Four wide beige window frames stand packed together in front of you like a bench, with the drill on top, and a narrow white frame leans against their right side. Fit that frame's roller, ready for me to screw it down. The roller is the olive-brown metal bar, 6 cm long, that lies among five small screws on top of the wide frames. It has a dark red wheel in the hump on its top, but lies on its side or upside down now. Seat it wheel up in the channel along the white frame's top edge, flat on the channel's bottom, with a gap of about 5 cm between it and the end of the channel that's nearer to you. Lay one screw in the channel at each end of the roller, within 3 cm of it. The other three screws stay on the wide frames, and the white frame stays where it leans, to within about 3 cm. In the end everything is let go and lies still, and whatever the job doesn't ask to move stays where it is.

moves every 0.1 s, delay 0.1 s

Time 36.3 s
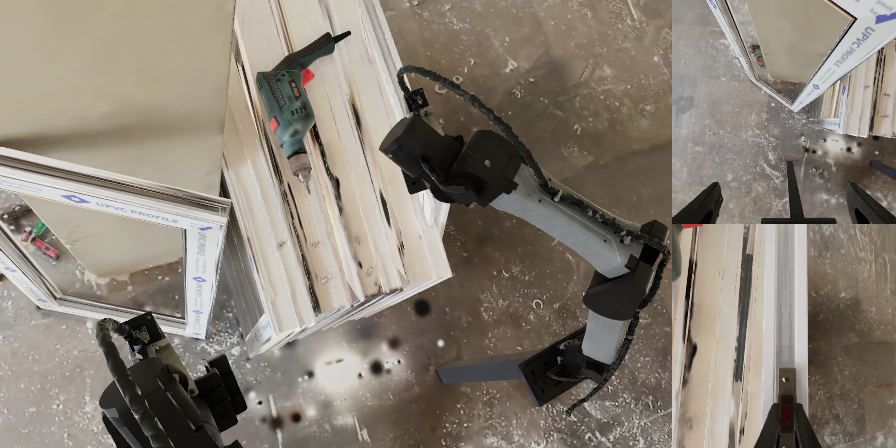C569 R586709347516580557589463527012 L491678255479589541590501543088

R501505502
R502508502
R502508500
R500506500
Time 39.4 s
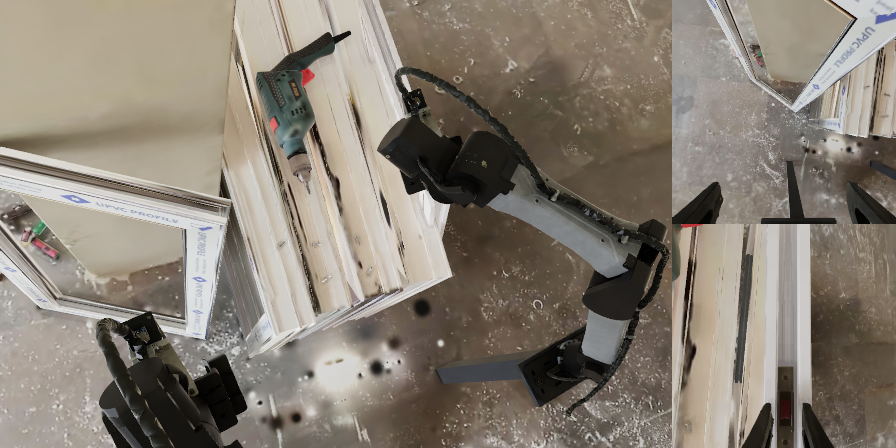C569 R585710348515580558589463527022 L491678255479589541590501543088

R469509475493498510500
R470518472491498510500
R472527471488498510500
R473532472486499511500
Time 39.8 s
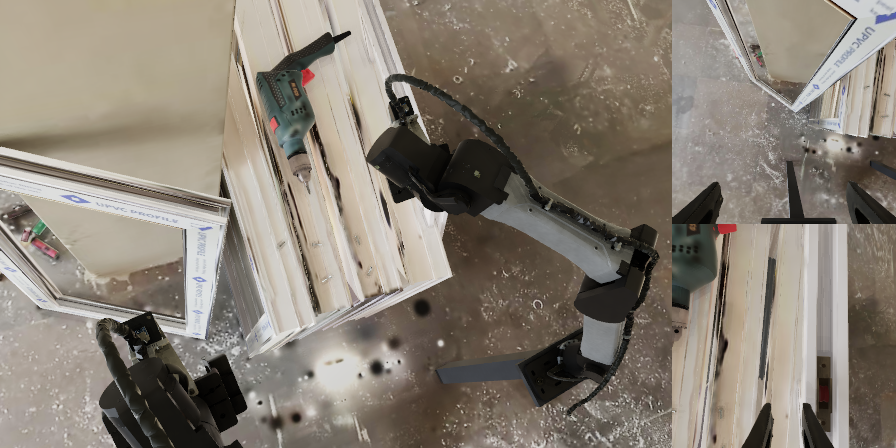C569 R577711342507583555591472531022 L491678255479589541590501543088

R476534474486500510500
R478539473485499508500
R480543472483499508500
R483541473484499507500
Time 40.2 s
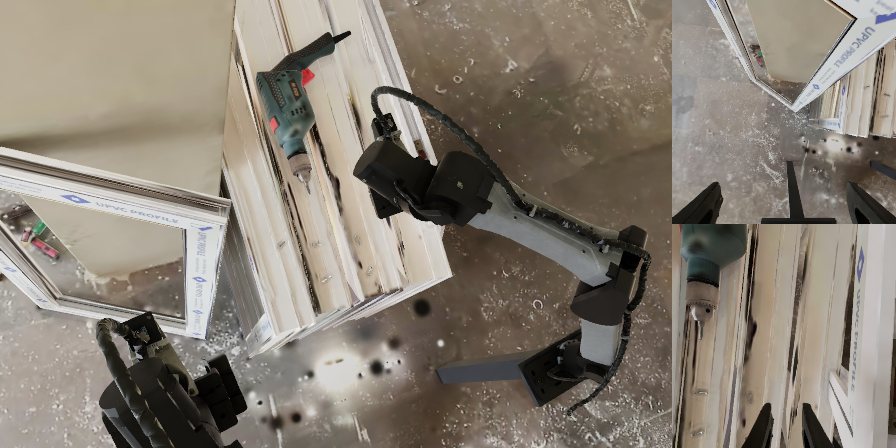C569 R571719335500589545592482535022 L491678255479589541590501543088

R486543473483500506500
R488543473483500505500
R490542474483500504500
R493531480487500503500
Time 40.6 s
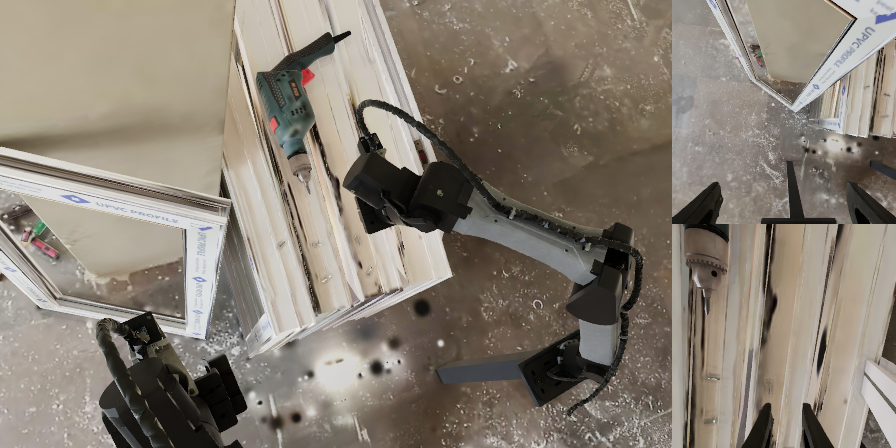C569 R569731329497595531592491537022 L491678255479589541590501543088

R495527482488500503500
R497523484490501503500
R499524485490501502500
R500523487491501501500
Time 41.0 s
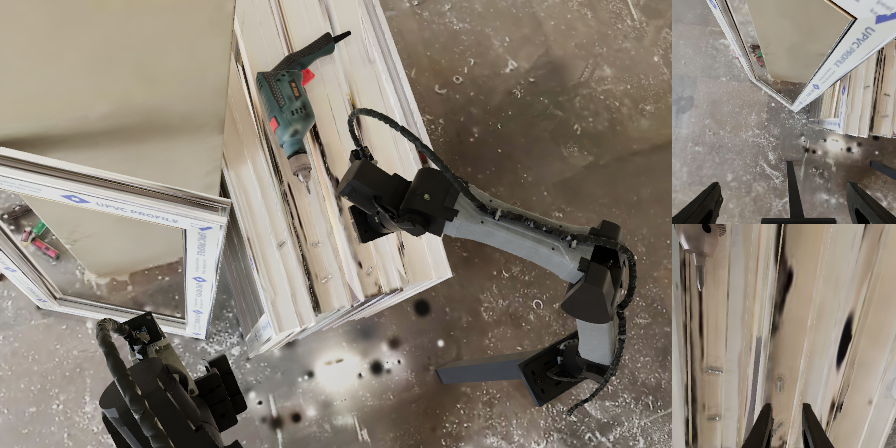C569 R568737326496597523592495538022 L491678255479589541590501543088

R499517490493501501500
R500516491494501501500
R501515492494501501500
R502516492494501500500
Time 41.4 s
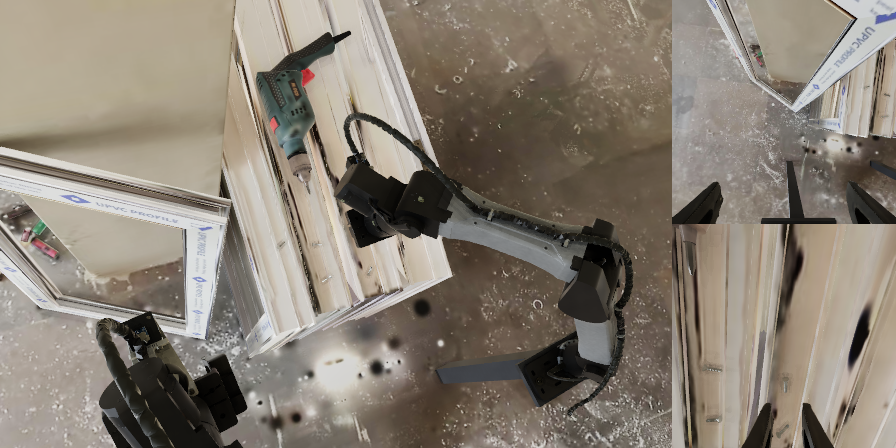C569 R567741324495598518592498538022 L491678255479589541590501543088

R502516492494501500500
R502515492495501500500
R503515493496501500500
R503514494496501500500
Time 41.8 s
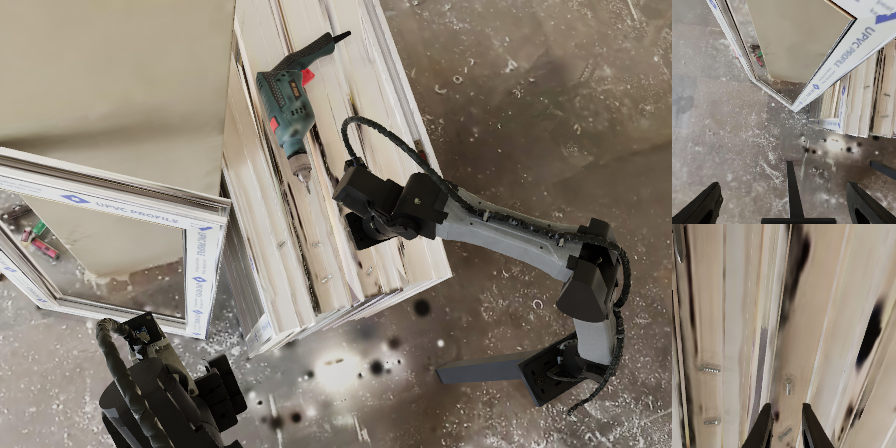C569 R567744322495599515592499539022 L491678255479589541590501543088

R502512495496501500500
R502509495497501500500
R502508495497501500500
R503508495497501500500
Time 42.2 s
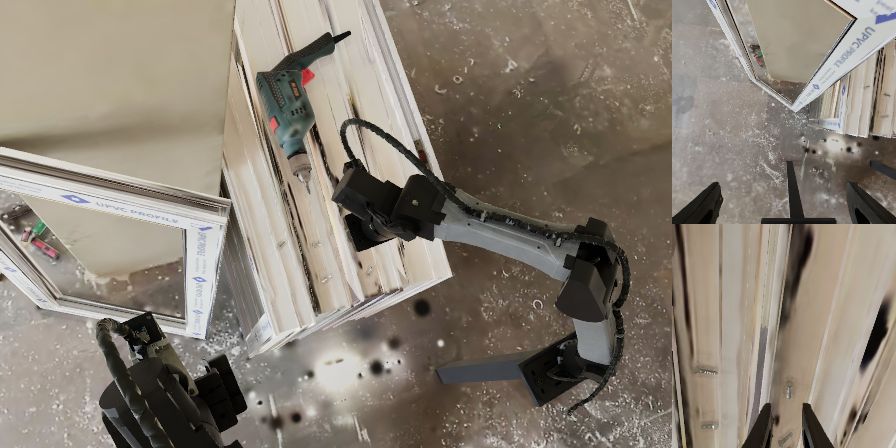C569 R567746322494599515592499539022 L491678255479589541590501543088

R503507495497501499500
R503507495497501499500
R502505496497501499500
R502504497
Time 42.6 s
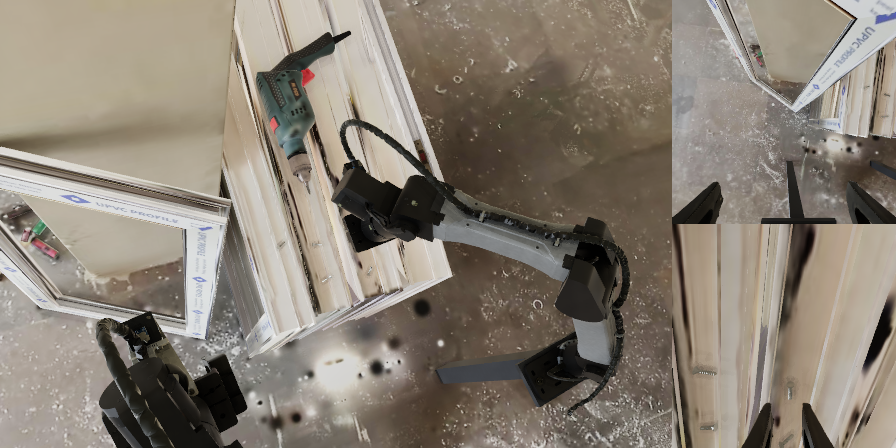C569 R567747322494599514592500538022 L491678255479589541590501543088

R502503498
R502502499
hold
hold
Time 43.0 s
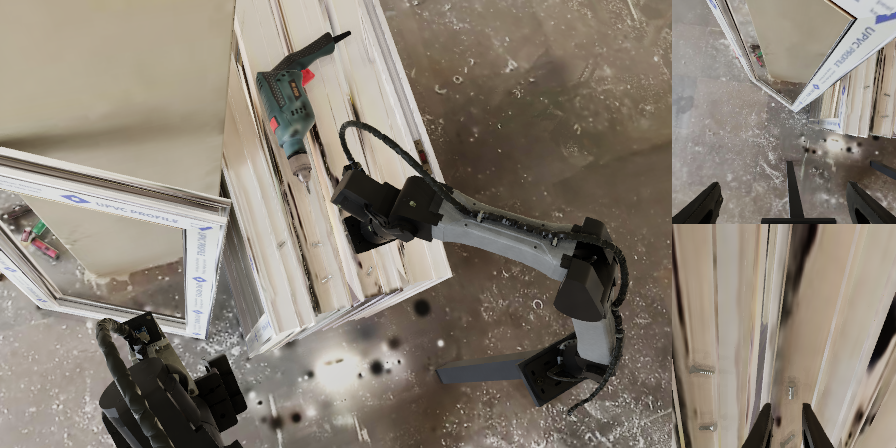C569 R567748321495599512592500538022 L491678255479589541590501543088

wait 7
R501504501
R502508501
R503510500
R501509501
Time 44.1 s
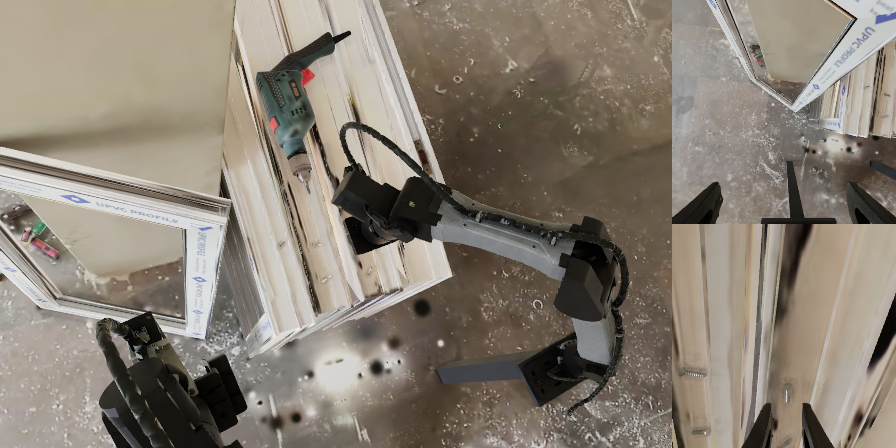C569 R568749321496599512593499538022 L491678255479589541590501543088

R499508501
R498506501
R499507501
R499507501
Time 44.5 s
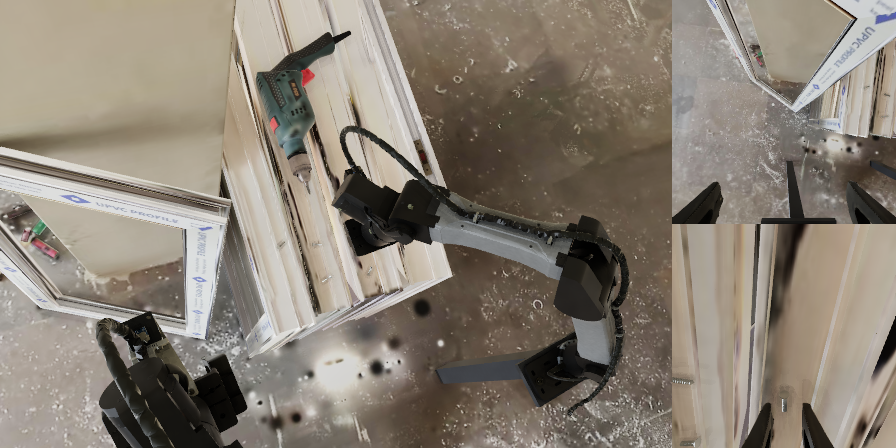C569 R569752321496599512593500537022 L491678255479589541590501543088

R499506501
R499506501
R499505501
R500505500
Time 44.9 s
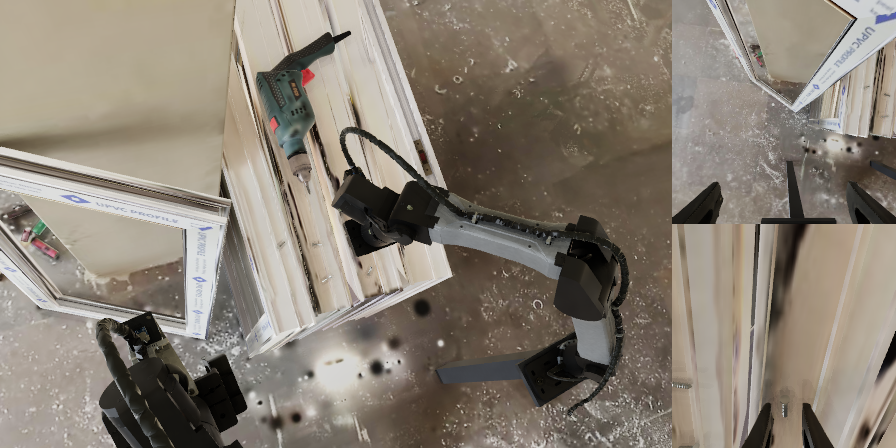C569 R569753321495599512593500537022 L491678255479589541590501543088

R501504500
R501504499
R501504499
R501503500
R500502500
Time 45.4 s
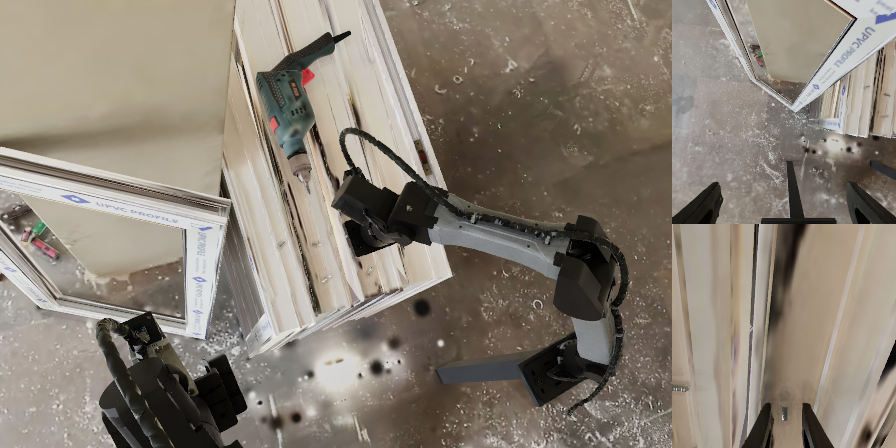C569 R569753321495599512593500537022 L491678255479589541590501543088

hold
hold
hold
R500500500500499500477
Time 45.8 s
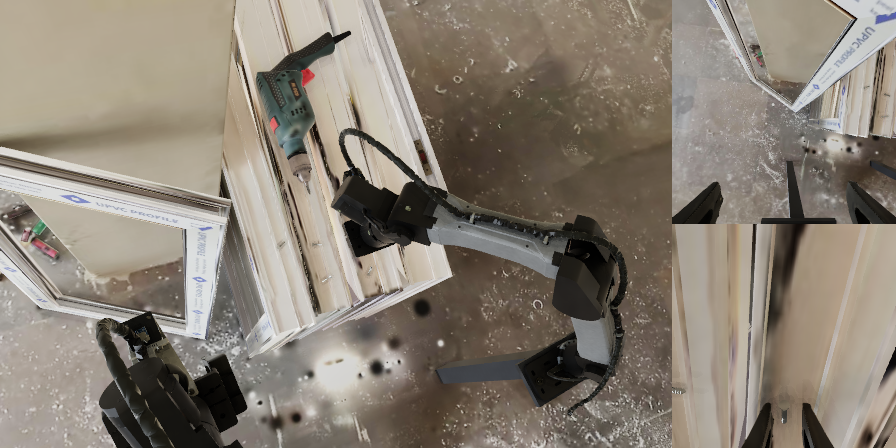C569 R569754321495599512593500537022 L491678255479589541590501543088

R500500500500500501478
R500500500500500501493
R500500500500500500495
R500500500500500500495
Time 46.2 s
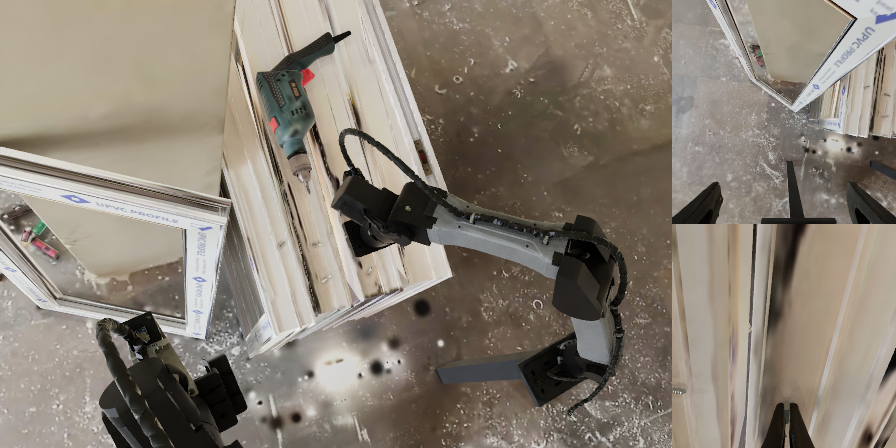C569 R569754321495599512593500538005 L491678255479589541590501543088

R500500500500500500495
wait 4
R500486501501499500495
R499473502502499500495
R497452509507497499495
R494431518512495499495
R494420528519494497495
R500419533522494495495
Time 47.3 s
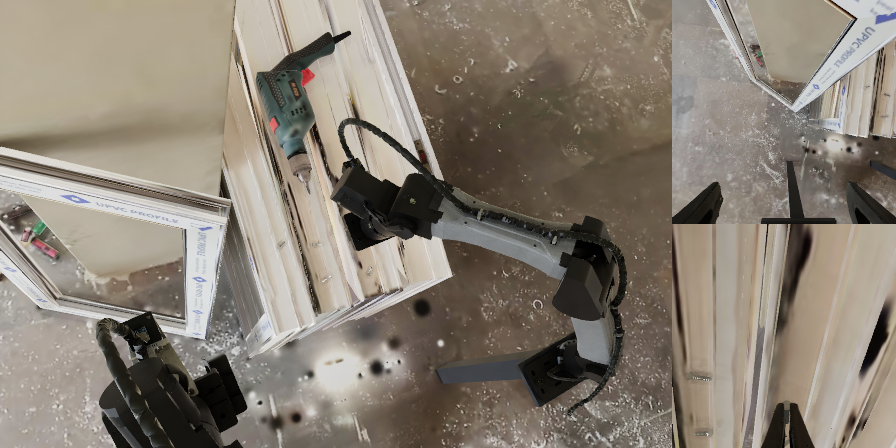C569 R567747323495599515592498539005 L491678255479589541590501543088

R510425537524495492495
R517432540525497490495
R524439544525500488495
R528442549525502488495
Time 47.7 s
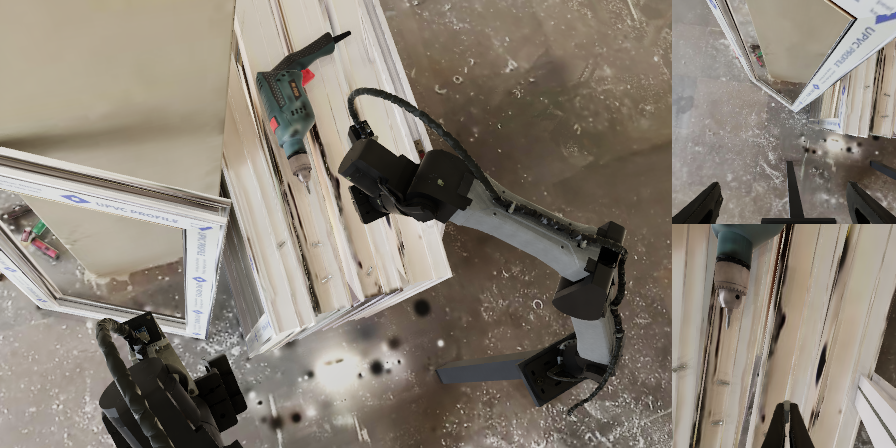C569 R565722335495592538590487543005 L491678255479589541590501543088

R534448552524505489495
R539454553523507489495
R534468541518507491495
R525475529514505495495
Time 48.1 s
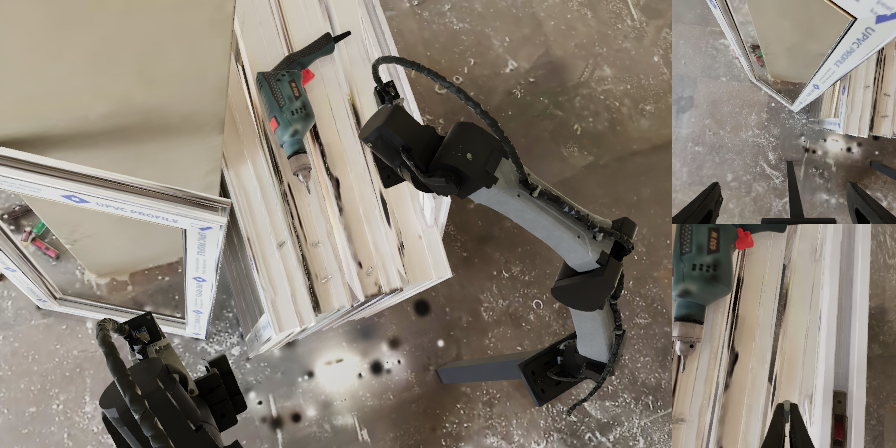C569 R574710350505583556589471534005 L491678255479589541590501543088

R516480518511503498495
R511481512509502500495
R507475509509501502495
R507472509509502504495
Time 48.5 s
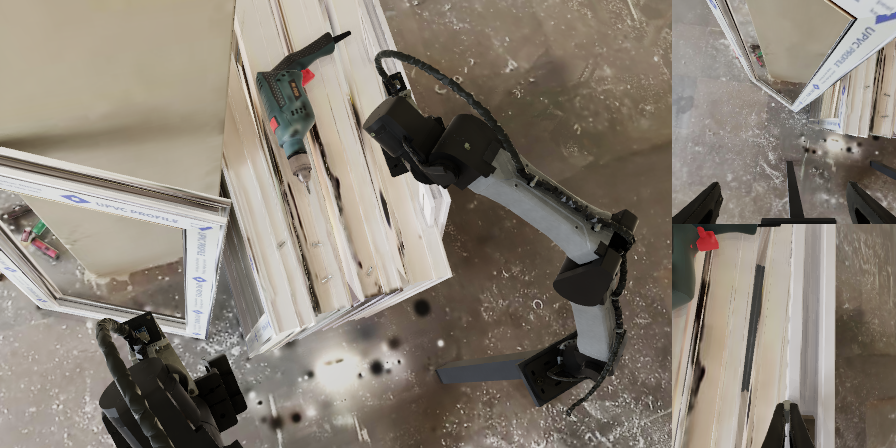C569 R579712356513579560588463531005 L491678255479589541590501543088

R508476508508502504495
R507478506508502504495
R506479505507501503495
R507481506506502503495
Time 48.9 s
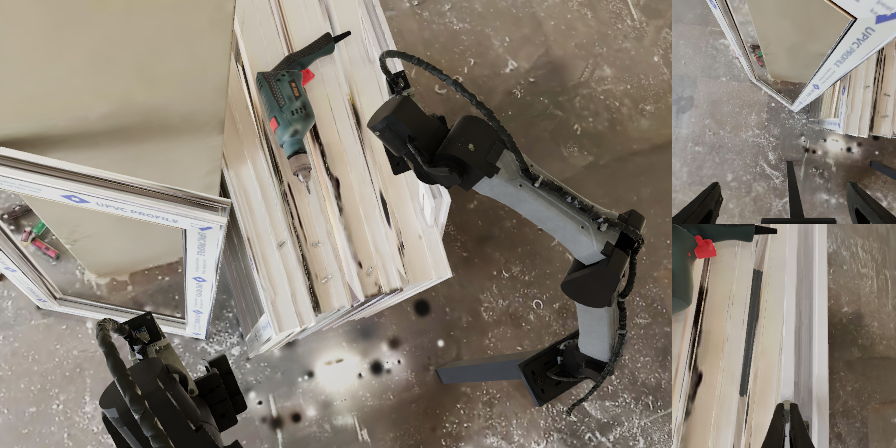C569 R580712357511578562588463530005 L491678255479589541590501543088

R507481505506502502495
R506481505505502502495
R507481504505502502495
R507481504505502501495
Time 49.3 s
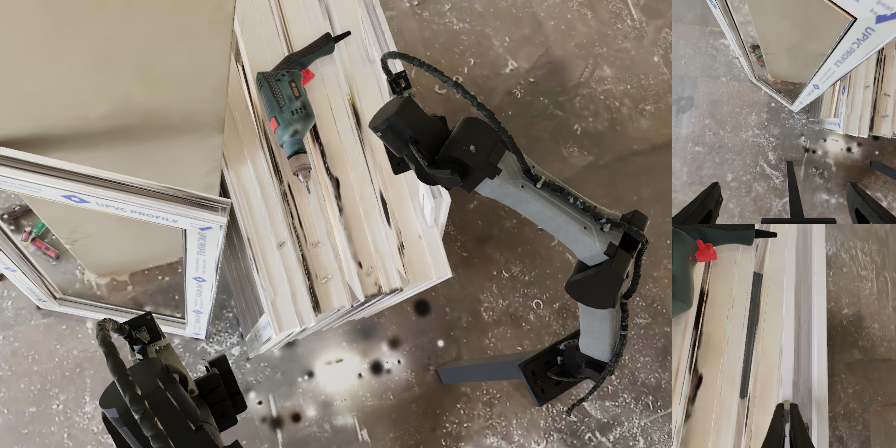C569 R580711357511577563588464529005 L491678255479589541590501543088

R507481504505502501495
R507481504504502501495
R506482503504502502495
R503483501503501502495
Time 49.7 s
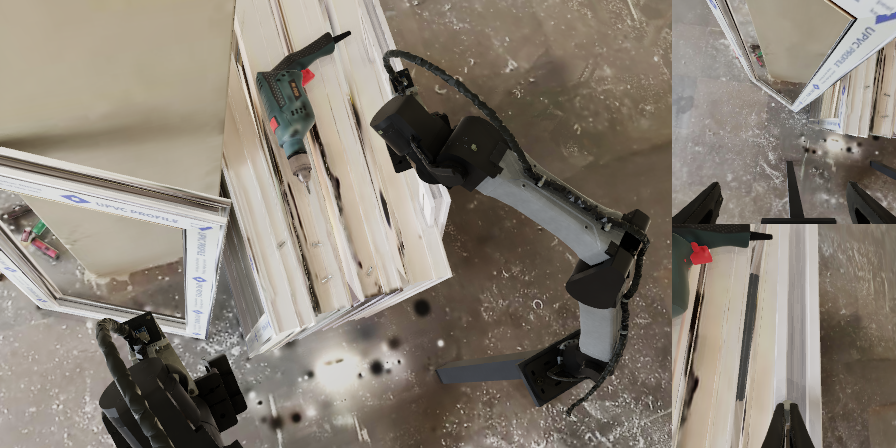C569 R581711358512576564589463528005 L491678255479589541590501543088

R500486499503500502495
R498492499
R497497499
R497500499
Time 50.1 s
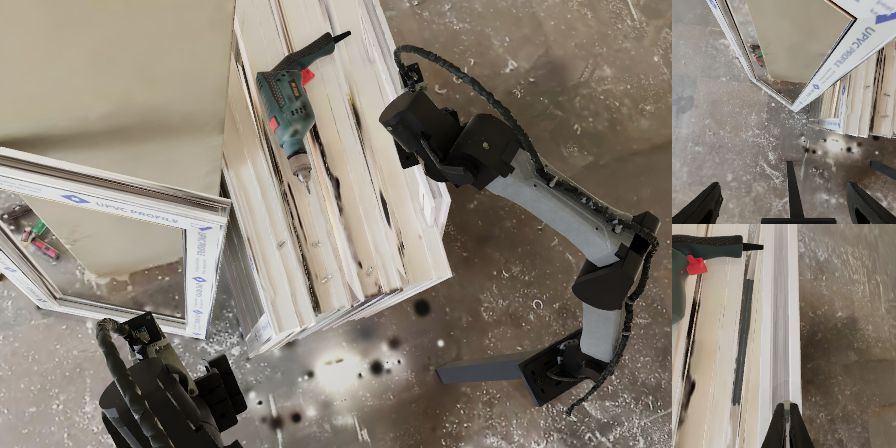C569 R583707359512574566589463526005 L491678255479589541590501543088

R497501499
R498501500
R498501500
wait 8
R499504500
R500507500
R501509500
R503512500
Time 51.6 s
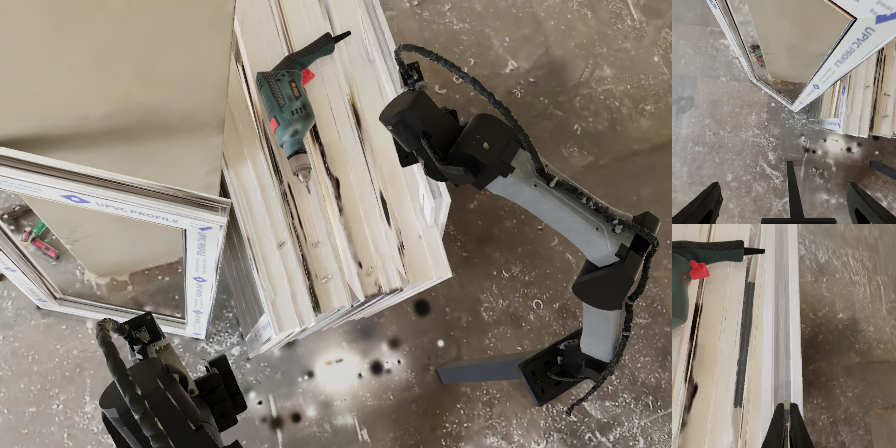C569 R582706359511574566590464526005 L491678255479589541590501543088

R504509499
R503505499
R503502498499499500517
R503502498499499500517
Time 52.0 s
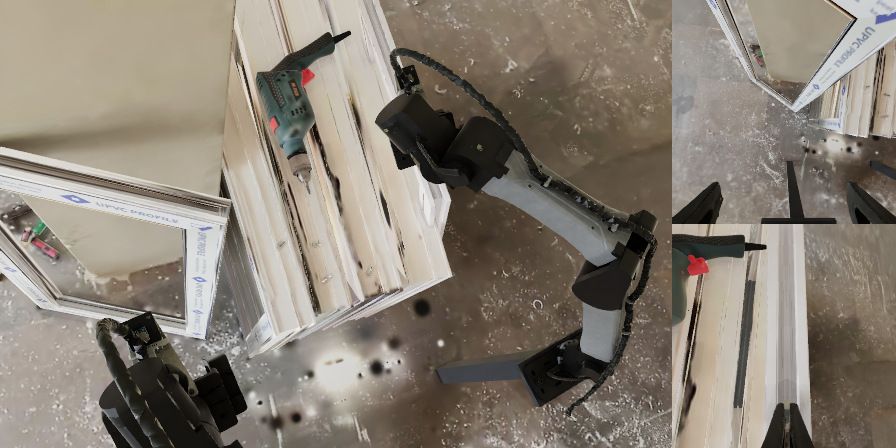C569 R582709359511574566589464526005 L491678255479589541590501543088

R504502497499499499513
R503501497
R502500498
R502500499
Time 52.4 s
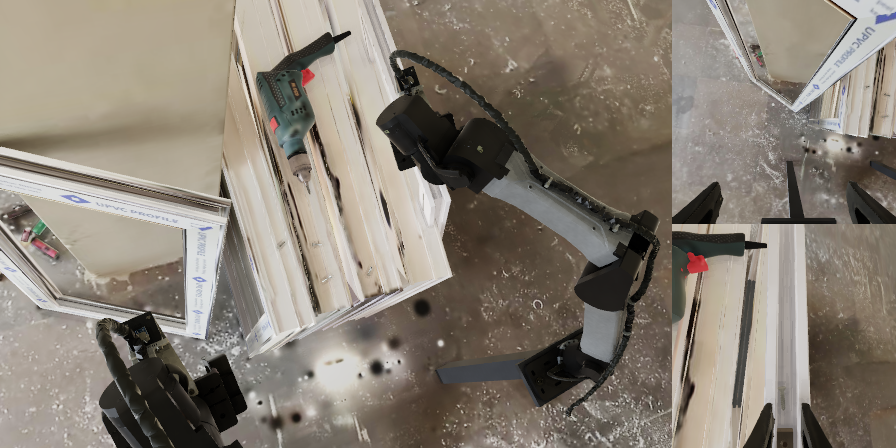C569 R582709359511574566589463526021 L491678255479589541590501543088

R495497495497497500500
R489493492496494499500
R480496487493488498500
R473503483490483496500
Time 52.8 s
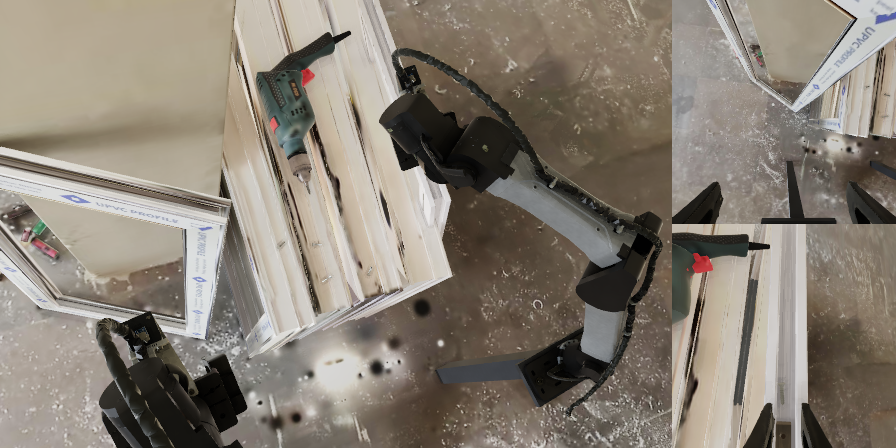C569 R582708358510575566589464528021 L491678255479589541590501543088

R470520477487478493500
R468533475485476491500
R470540475485475490500
R470541476485474491500
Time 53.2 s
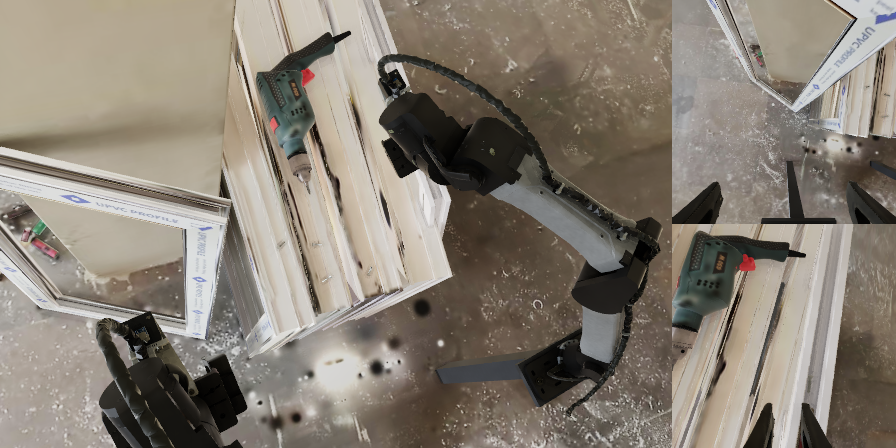C569 R573705353497580560581467548021 L491678255479589541590501543088

R470539475486474492500
R469538475487474493500
R469540474487473494500
R468541473487473495500
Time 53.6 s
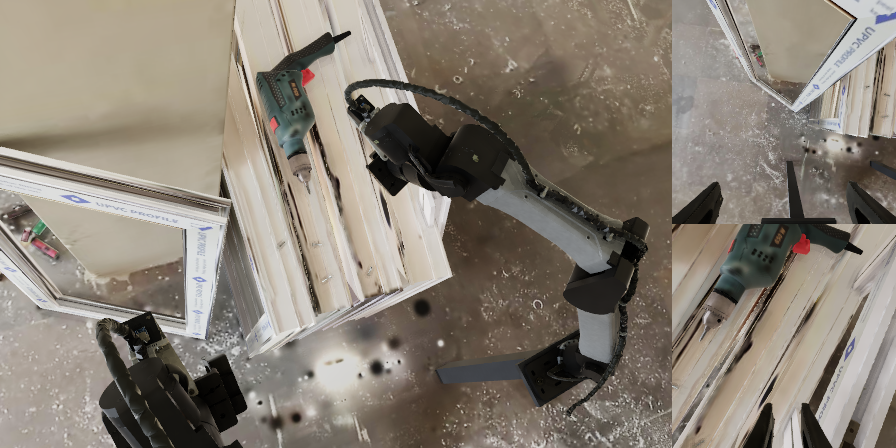C569 R567712346489587549564469570021 L491678255479589541590501543088

R469540473488473496500
R471543471488473495500
R473546470487473495500
R475549468487473495500
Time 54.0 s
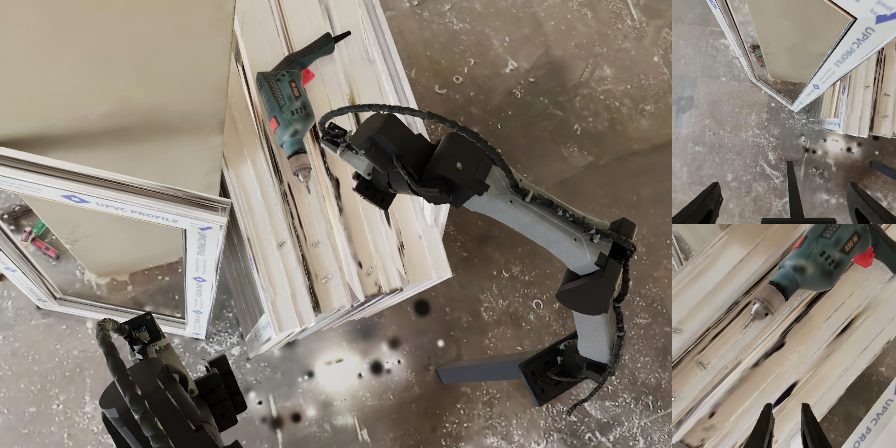C569 R560717339481590538547474584021 L491678255479589541590501543088

R477551467487473495500
R478551465487472496500
R479552465487473497500
R481551466487474497500
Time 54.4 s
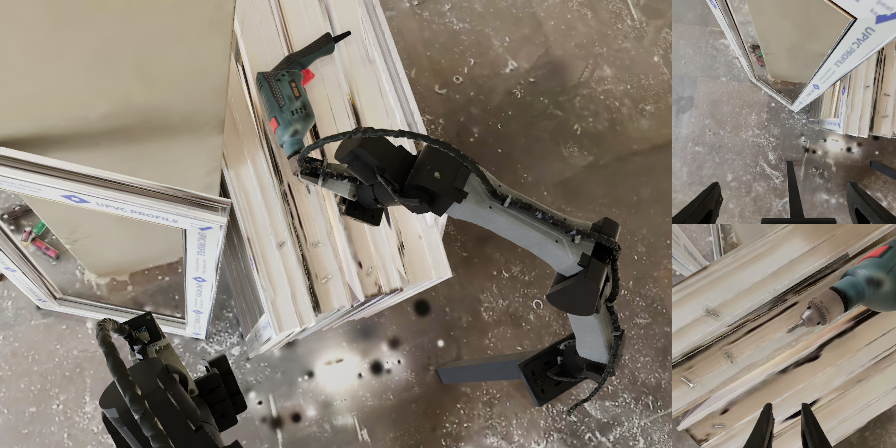C569 R553727330475594522521483596021 L491678255479589541590501543088

R485544472489480498500
R488541475490483498500
R491538478491485498500
R492536480491487498500
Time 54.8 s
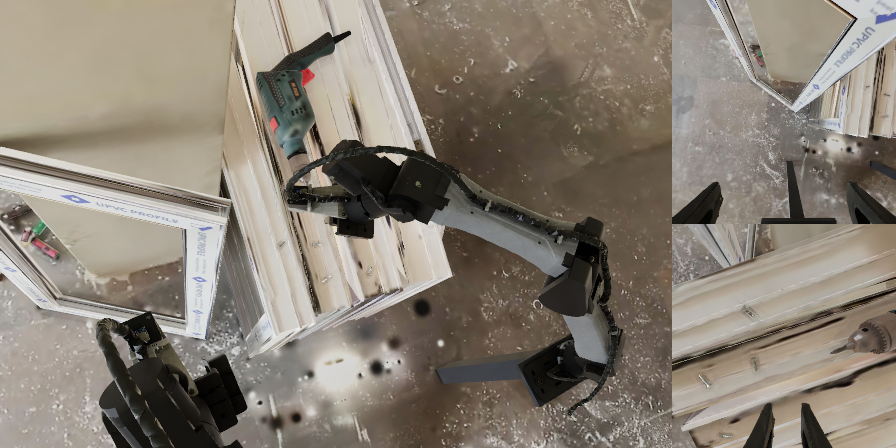C569 R550734324472595510502490599021 L491678255479589541590501543088

R494534482492490497500
R496534484493492497500
R497533485493493497500
R498533485493494497500
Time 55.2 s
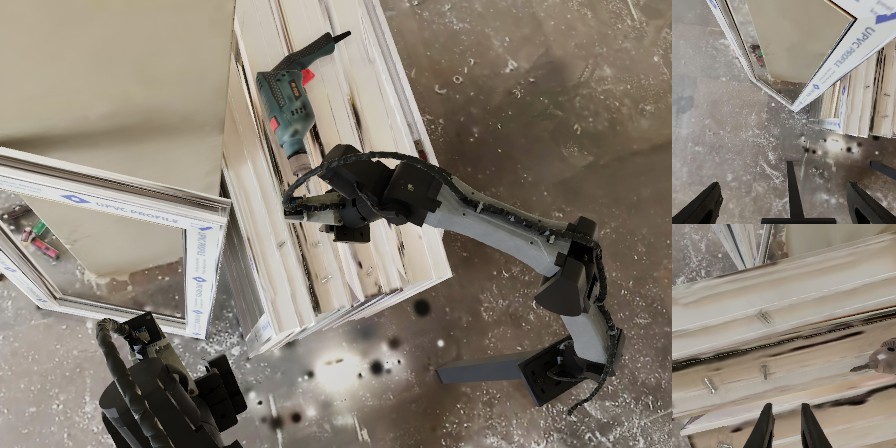C569 R548737321470595506495492600021 L491678255479589541590501543088

R497532486494494497500
R498531487494495497500
R498531488494496496500
R499532488494496496500
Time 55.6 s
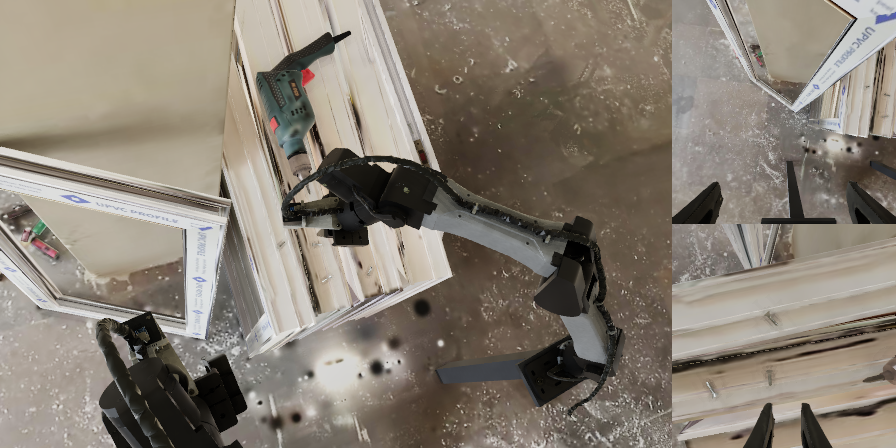C569 R548739320470595503491494599021 L491678255479589541590501543088

R500530489494497496500
R500527489495497496500
R500525490495498497500
R500524490495498496500
